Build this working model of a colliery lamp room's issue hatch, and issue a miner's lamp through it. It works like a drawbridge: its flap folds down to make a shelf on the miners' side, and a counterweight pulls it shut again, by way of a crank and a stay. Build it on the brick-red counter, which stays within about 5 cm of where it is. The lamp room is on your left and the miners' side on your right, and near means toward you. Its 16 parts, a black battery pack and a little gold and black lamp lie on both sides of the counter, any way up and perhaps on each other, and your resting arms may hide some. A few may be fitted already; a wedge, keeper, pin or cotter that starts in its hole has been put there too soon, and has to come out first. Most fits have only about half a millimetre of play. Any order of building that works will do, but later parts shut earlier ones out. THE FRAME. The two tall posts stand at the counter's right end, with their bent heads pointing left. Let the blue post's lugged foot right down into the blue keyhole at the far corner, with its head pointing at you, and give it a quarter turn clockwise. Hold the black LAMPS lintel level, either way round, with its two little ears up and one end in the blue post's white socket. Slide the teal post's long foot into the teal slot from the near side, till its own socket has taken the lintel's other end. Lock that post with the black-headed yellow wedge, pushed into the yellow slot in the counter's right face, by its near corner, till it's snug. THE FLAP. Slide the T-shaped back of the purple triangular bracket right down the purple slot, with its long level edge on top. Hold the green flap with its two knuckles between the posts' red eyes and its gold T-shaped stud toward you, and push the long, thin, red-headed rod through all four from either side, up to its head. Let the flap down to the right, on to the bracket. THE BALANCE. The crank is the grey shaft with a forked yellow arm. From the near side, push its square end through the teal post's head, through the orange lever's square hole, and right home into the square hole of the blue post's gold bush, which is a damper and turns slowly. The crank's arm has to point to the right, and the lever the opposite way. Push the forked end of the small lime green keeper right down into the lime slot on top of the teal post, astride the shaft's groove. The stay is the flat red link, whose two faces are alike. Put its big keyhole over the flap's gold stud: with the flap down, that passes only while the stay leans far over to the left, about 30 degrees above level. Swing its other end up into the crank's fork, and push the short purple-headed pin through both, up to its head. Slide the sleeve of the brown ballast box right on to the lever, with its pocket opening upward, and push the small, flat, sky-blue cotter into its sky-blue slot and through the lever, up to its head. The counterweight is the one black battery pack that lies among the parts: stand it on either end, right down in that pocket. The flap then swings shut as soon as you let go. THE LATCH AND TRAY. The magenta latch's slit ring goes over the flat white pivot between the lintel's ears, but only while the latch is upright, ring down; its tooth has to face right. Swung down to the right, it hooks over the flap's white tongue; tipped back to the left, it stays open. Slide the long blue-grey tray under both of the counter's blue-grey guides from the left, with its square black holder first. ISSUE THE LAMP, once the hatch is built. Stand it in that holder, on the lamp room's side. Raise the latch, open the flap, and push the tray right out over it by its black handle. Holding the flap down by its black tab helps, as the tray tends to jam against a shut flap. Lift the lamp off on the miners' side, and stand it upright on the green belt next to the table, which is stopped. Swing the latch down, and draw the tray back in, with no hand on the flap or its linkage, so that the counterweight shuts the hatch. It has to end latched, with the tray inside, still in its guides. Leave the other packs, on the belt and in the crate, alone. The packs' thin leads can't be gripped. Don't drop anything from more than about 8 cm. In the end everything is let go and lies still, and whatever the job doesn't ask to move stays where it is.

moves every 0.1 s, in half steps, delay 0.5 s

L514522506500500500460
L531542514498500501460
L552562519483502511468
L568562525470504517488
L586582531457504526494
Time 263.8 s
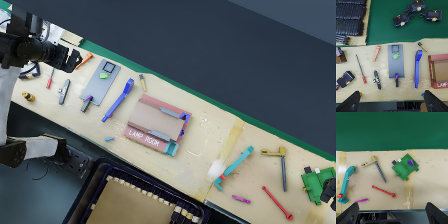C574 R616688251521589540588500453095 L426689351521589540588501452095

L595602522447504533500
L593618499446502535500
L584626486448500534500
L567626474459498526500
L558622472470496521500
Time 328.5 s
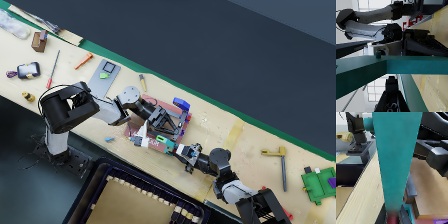C574 R503745286411526539540500592016 L510726296581499441500600498016

L502500504
hold
hold
hold
hold
L503500501
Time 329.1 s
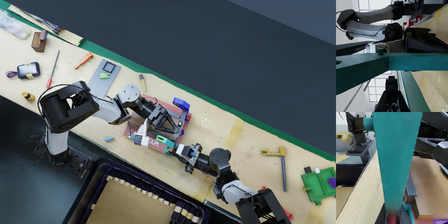C574 R503745286411526539540500592016 L510725297580498440502600499016

L504500505500498500490
L504500505
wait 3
R499500503 L498500501500502500490
R499500503500498500490 L496502502502504499490
R501500506 L494502501502508499490
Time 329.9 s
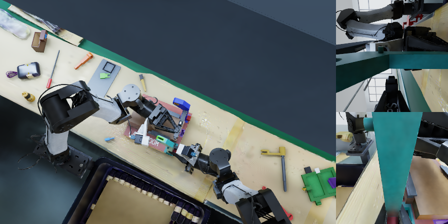C574 R503745286411526539540500592016 L510725297580498441501600499016

R503500512 L493502499504510498490
R505500515 L495502498502510499490
R507500519 L495502498502506499490
R507500519 L496500497
R507500519 L496500497
R507500519
R505500520
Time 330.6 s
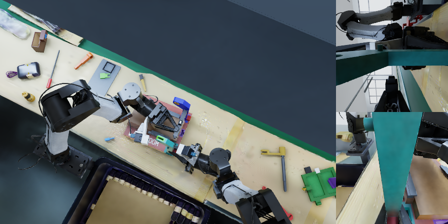C574 R503745286411526538540501592016 L510726298579499438502600500016

R505500520
R505500520
R507500519
R507500519
R504500518
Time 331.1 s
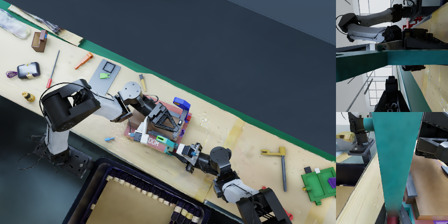C574 R503745286411525537538501592016 L509726298578499437502600501016

R504500518
R504500518
R506500517
R503498510502504499520
R500496500501500502520
R500498500500502500517
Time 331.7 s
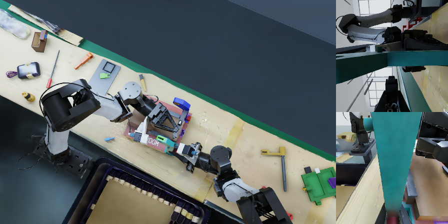C574 R503745286410525535537502593016 L509726297578499437502600501016

R501530484487502495500
R512544479480504490500
R521548474477506489500
R532550471474506488500
R539552465472506487500
R548554461472506487500
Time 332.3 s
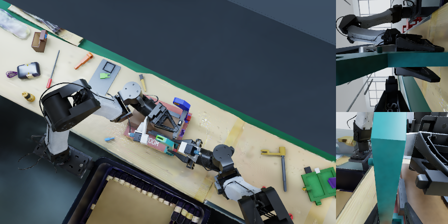C574 R503738289408516536535493593035 L509726297578499437502600501016

R554556456469506486500
R540562458467506487500
R522568463466504485500
R506576466464502486500
R502580468463504487500
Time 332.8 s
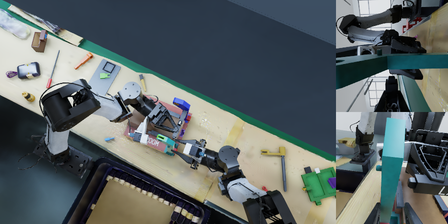C574 R507734288408513536535490593035 L509726297578499437502600501016

R503578470463504487500
R503576470463504487500
R504570476465506488500
R501556484472504489500
R502542490479504493500
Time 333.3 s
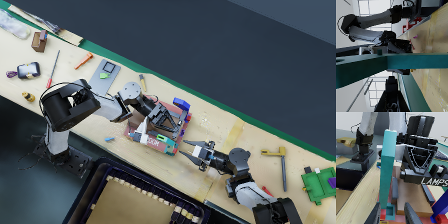C574 R512732287408513537536488593035 L509726297578499437502600501016

R502530495484502494500
R502522495489502496500
R500516496492500497500
R500510496
R499504498
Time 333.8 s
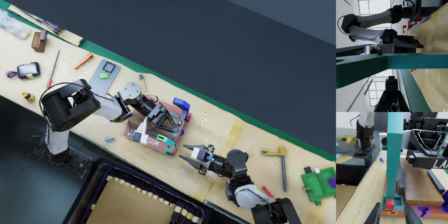C574 R513739284409521537537497593035 L509726297578499437502600501016

hold
hold
hold
R522496476 L500500496499500503490
R543494450501502502500 L499500494497498504490
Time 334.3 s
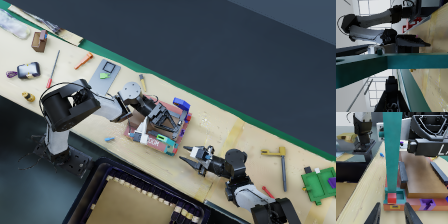C574 R513742283410525537538501592035 L509726297578499437502600501016

R542492422505504493465 L501500493
R529476414515506486465 L502500495
R498474441530510465485 L504500498
R479490466534516446500 L504500498
R468510493535520430500 L504502498
R476530510532526420500 L504502498
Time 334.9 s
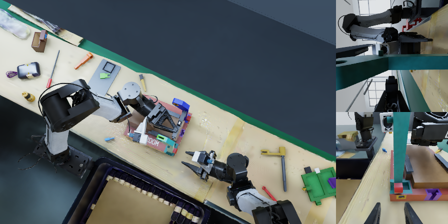C574 R518745275411528537540505592015 L508726297578499437502600500016

R482534527534528414500 L504502498
R484528537538526413500
R492520542539522412500
R495520545539518412500
R503522543538514415500
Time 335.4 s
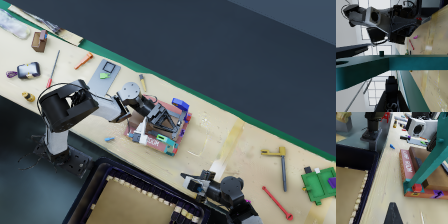C574 R510741264422543545537474589000 L509726297578499438501600500016

R507518541537512420500
R512512539534508428500
R512502539532506438500
R514498538530504443500
R512496539528502448500
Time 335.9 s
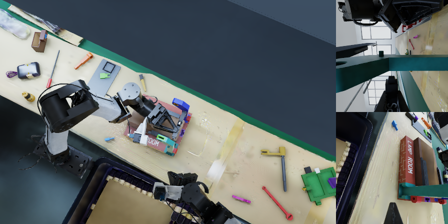C574 R500745267451563560518440578000 L509726297578499438501600500016

R511496537523502460500
R509496538519502471500
R507496537514504482500
R502496537511504490500
R501496538507504496500
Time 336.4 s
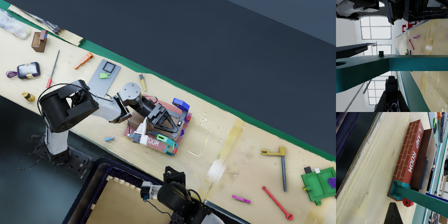C574 R500749272476566572491425566000 L509726297578499438501600500016

R500494540507504501500
R498494541508506503500
R493494541507504505500
R492492533507502505500
R493486526505502506500
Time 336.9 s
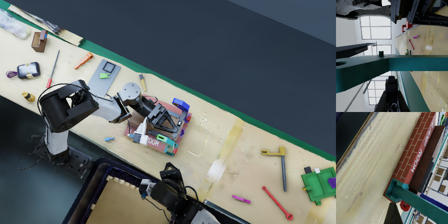C574 R501752275484565574479424562000 L509726297578499438501600500016

R492484520505502506500
R491484518505502506500
R491486518505502506500
R491486518505502506500
R494488514503502505500
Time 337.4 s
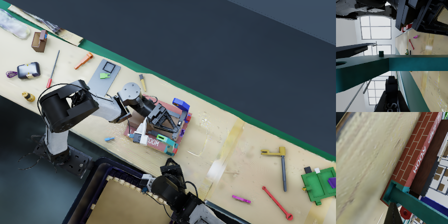C574 R502753279486564575478424561000 L509726297578499438501600500016

R498492510
R499498503
hold
hold
hold
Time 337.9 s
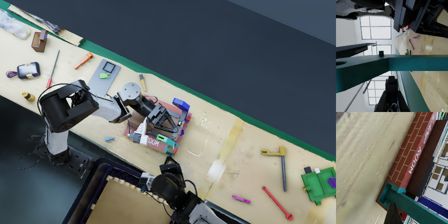C574 R501752280485563577480422560000 L509726297578499438501600500016

R502504504500502500500
R506504508
R507504510500504500500
R510500515501506502500
R508500516501506502500
R505500515
R505498515501506502500
R508498516503506501500
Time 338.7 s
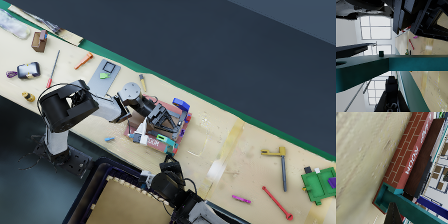C574 R501752282486563577481422560000 L509726297578499438501600500016

R508498516503506501500
R511498517503506501500
R511498519503508501500
R511496517503506501500
R512494516503508501500
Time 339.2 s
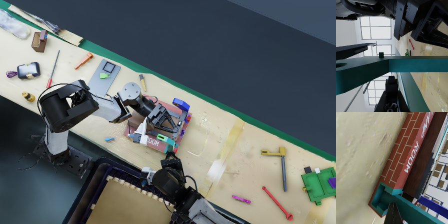C574 R502752284487562577483422560000 L509726297578499438501600500016

R515494517504508500500
R514494515504508500500
R517494516505510497500
R520492519507512496500
R521490521507512496500
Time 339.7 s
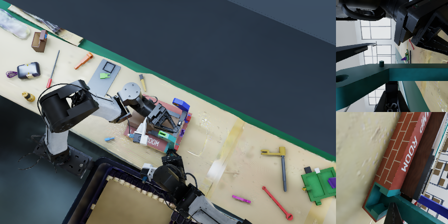C574 R503752287489562578484422560000 L509726297578499438501600500016

R522490518507512496500
R522488518508512498500
R522488518508512498500
R522488518508512498500
R522488518507512496500
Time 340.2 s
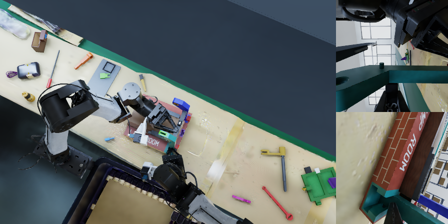C574 R503752288489562578485422560000 L509726297579499438501600500016

R521488516507512496500
R521488516508512498500
R520490515506510499500
R518490514506510499500
R519490515505510497500 L499500498500500500516
R519490515505510497500 L499498498498500501516
R518490514505510497500 L500498500498500501514
R518490514505510497500
R518490514505510497500 L494500505
R518490514505508497500 L486500513
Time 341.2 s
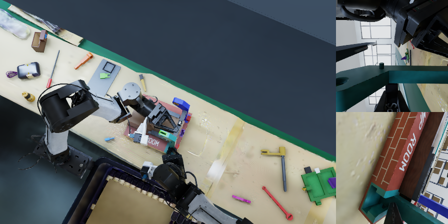C574 R503752288490562578485422560000 L509726297579499439501600500017

R518490514505508497500 L477500520
R518490514505508497500 L471500527
R520490513505508497500 L458502536
R518490514505508497500 L450500538
R518490514505508497500 L459498525
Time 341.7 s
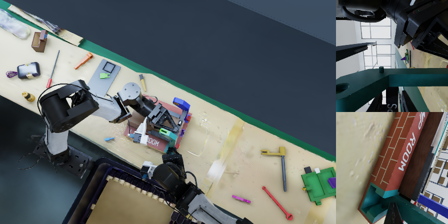C574 R503752288490562578485422560000 L509726297578499438500600499030

R518490514505508497500 L474494510
R518490514505508497500 L487492500
R518490514505508497500 L491492500
R518490514505508497500 L493492499
R518490514505508497500 L494494501
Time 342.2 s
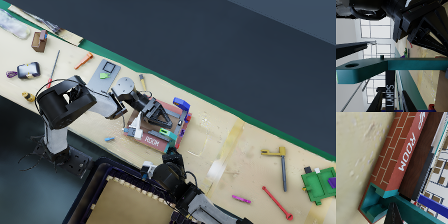C574 R503752288490562578485422560000 L502727304579499439499600498030

R518490514505508497500 L496494500
R518490514505508497500 L496492502
R518490514505508497500 L497492504
R518490514505508497500 L499492503
R518490514505508497500 L499494503
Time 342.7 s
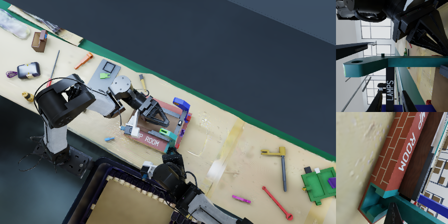C574 R503752288490562578485422560000 L501727303578499438500600498030

R518490514505508497500
R518490514505508497500
R518490514505508497500
R518490514505508497500
R518490514505508497500
